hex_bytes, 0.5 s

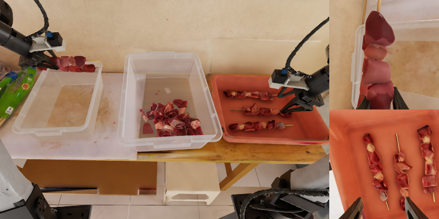R 386 425 358, -33 94 12, 21 -5 98, 60. L -367 383 488, 40 86 31, 11 28 -95, 26. Camera 570, 1 79 61, 100 -2 0

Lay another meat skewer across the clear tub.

7878328548447ED75B5B97867D67E98007D68B0FFF
